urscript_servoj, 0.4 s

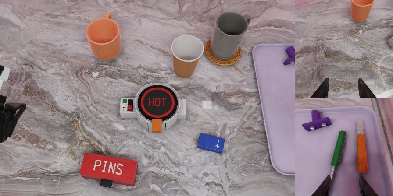R joints -35 96 39 4 -26 -27, 338 -464 42, 69 2 -72, -1 -100 -3, 46. L joints 15 51 36 -34 22 29, 263 310 155, 68 -20 -70, -35 -93 -7, 46. Camera -5 1 723, 45 2 -89, 1 -100 -2
servoj([-0.6155, 1.6712, 0.6797, 0.0742, -0.4486, -0.4666]) # right
rq_move(130) # right
servoj([0.2646, 0.8958, 0.6252, -0.5863, 0.3859, 0.5070]) # left
rq_move(130) # left

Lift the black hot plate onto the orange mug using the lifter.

servoj([-0.6270, 1.6848, 0.7391, 0.1458, -0.4289, -0.4022]) # right
rq_move(132) # right
servoj([0.2626, 0.8810, 0.6258, -0.5883, 0.5169, 0.5021]) # left
rq_move(131) # left
